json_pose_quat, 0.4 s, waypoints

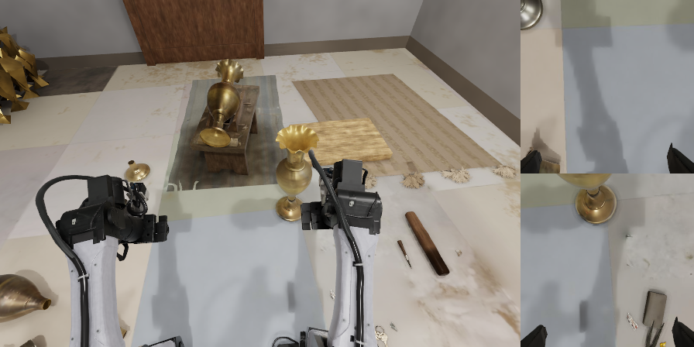R 267 -237 322, 48 0 -88, -3 -100 -1, 92. L 271 234 309, 44 0 -90, 1 -100 0, 92. Camera -76 -66 891, 67 -2 -74, -6 -100 -4
{"right": {"position": [0.267, -0.237, 0.322], "rotation": [0.002, -0.969, 0.014, -0.247], "gripper": 0.092}, "left": {"position": [0.271, 0.234, 0.309], "rotation": [0.001, 0.974, 0.005, 0.225], "gripper": 0.092}}

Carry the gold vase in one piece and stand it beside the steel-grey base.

{"left": {"position": [0.275, 0.219, 0.299], "rotation": [0.010, 0.969, -0.022, 0.245]}}
